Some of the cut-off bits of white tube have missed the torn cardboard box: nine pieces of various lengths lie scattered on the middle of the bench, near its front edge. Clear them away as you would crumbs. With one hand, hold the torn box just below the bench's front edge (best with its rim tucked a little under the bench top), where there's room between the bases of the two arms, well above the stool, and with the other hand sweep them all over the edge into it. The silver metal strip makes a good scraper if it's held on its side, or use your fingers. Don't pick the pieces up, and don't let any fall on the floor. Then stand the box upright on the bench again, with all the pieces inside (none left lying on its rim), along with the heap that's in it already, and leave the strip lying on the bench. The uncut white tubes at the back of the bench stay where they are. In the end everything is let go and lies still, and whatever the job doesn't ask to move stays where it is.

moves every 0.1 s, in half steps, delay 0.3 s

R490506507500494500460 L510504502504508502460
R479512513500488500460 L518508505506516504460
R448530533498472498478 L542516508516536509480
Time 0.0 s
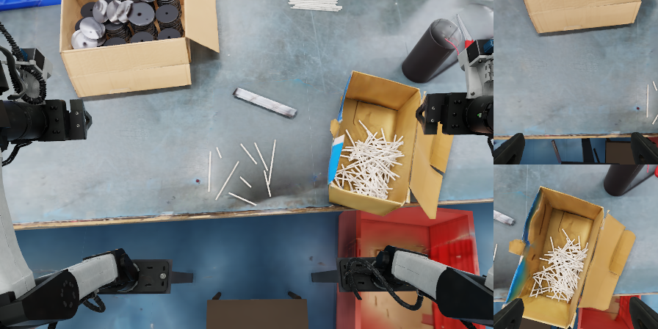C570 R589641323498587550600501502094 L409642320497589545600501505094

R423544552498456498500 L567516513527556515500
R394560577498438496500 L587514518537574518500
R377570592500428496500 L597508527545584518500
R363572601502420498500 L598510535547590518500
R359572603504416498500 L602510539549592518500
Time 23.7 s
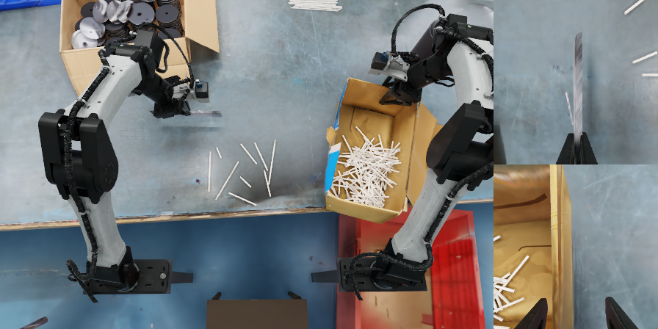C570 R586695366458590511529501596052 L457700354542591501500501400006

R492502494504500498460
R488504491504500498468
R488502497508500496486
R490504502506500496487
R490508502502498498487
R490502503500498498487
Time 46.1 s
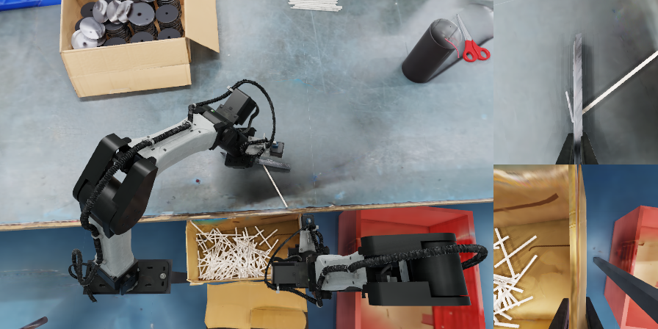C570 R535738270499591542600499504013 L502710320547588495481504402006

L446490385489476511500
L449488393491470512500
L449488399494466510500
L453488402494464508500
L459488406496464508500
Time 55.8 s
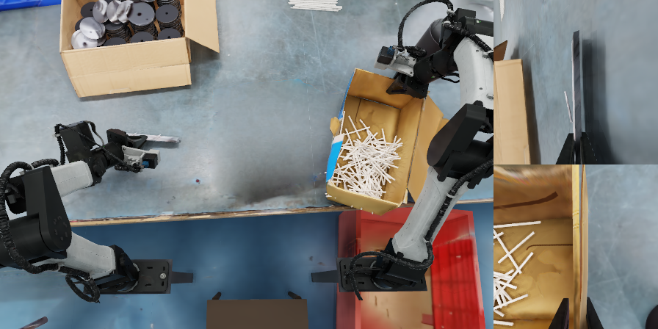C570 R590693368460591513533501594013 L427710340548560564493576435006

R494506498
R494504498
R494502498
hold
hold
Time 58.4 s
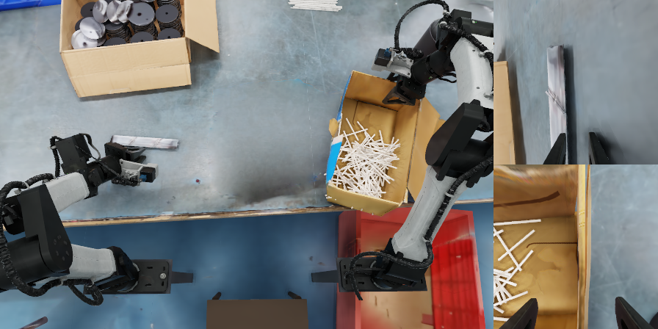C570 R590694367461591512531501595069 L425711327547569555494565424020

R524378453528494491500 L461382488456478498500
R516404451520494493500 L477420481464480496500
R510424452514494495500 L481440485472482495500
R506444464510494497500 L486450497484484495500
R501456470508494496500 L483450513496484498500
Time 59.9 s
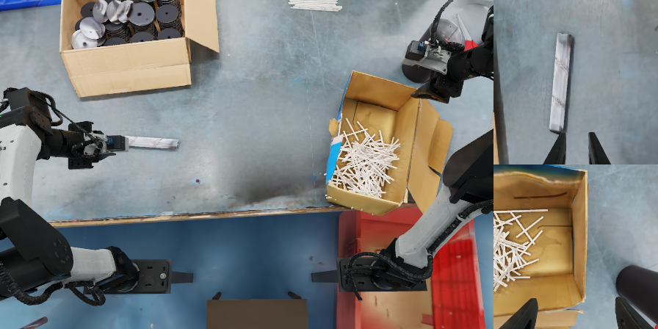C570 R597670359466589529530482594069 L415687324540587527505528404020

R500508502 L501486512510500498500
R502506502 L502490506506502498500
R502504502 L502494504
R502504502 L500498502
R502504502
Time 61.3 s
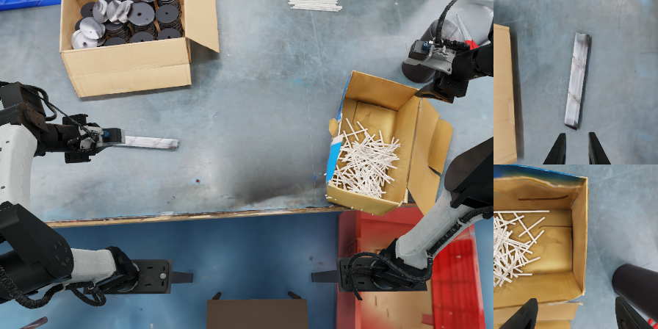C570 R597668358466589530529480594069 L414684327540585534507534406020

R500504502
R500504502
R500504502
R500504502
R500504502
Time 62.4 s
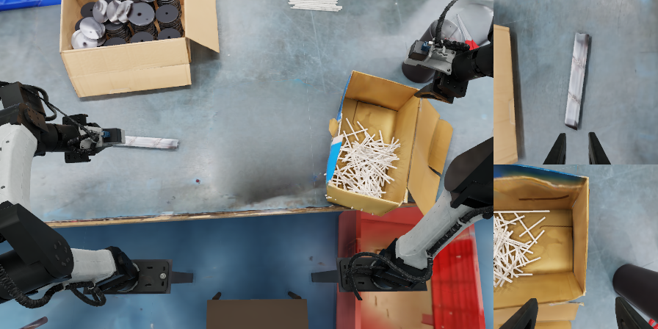C570 R597669358466589529529481594069 L414684327540585534507534406020

done
